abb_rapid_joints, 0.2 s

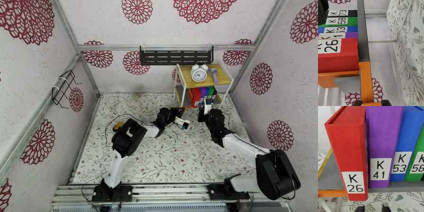R joints 18 79 39 22 11 4, 413 -208 209, 96 9 -28, 9 -100 0, 21. L joints -39 125 70 47 13 91, 443 -99 156, 61 -78 -11, -6 9 -99, 18. Camera -122 64 880, 64 -1 -77, -2 -100 0
T_ROB_R: MoveAbsJ [17.7,78.6,39.0,22.3,11.4,4.2], vmax, fine, tool0;
T_ROB_R: g_MoveTo 20.9;
T_ROB_L: MoveAbsJ [-38.6,124.8,70.4,47.2,12.7,91.3], vmax, fine, tool0;
T_ROB_L: g_MoveTo 18.2;

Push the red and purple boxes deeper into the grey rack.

T_ROB_R: MoveAbsJ [16.9,85.2,44.3,23.0,8.7,3.4], vmax, fine, tool0;
T_ROB_R: g_MoveTo 20.1;
T_ROB_L: g_MoveTo 3.0;
